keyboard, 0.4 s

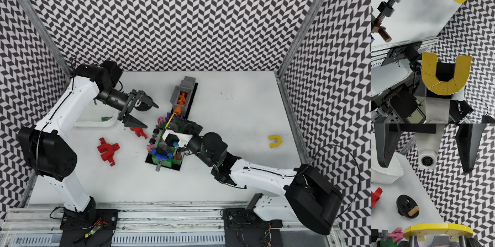R -35 650 392, -70 4 72, 48 -72 51, 45. L -117 616 407, 86 47 -22, 50 -65 58, 75. Camera 880, 1 85 52, 100 -1 0

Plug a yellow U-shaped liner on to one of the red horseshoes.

R> x45 L> w1
